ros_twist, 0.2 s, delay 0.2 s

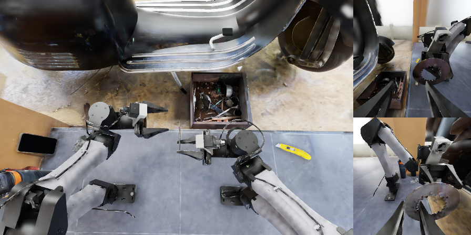R 161 -8 226, 1 100 -3, 100 -1 -2, 26. L 247 47 234, 5 -100 -1, -100 -5 1, 62. Camera 87 1 775, 30 1 -95, 2 -100 -1

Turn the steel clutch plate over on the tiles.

right_twist: {linear: {x: -0.003, y: -0.047, z: -0.040}, angular: {x: -0.39, y: -0.01, z: 0.02}}
right_gripper: {position: 0.022}
left_twist: {linear: {x: 0.018, y: 0.028, z: -0.065}, angular: {x: 0.41, y: -0.42, z: 0.41}}
left_gripper: {position: 0.050}
